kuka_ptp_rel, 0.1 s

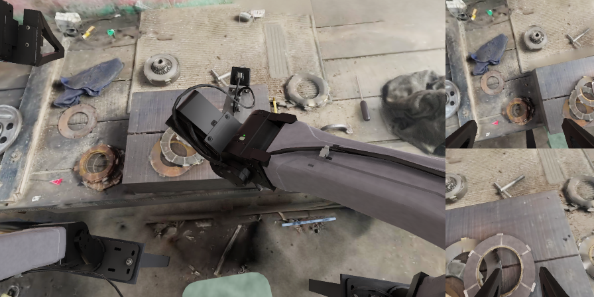R joints 64 107 80 -34 38 53, 287 41 135, 71 7 -70, 3 -100 -7, 43. L joints 11 75 99 -83 6 11, 276 350 321, 50 1 -87, -2 -100 -2, 92. Camera 24 2 597, 40 11 -91, 14 -99 -5

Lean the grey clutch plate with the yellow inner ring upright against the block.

R: PTP_REL {A1 0.01, A2 0.07, A3 -0.66, A4 1.05, A5 -0.02, A6 -0.24}
R: GRIP(42.5)
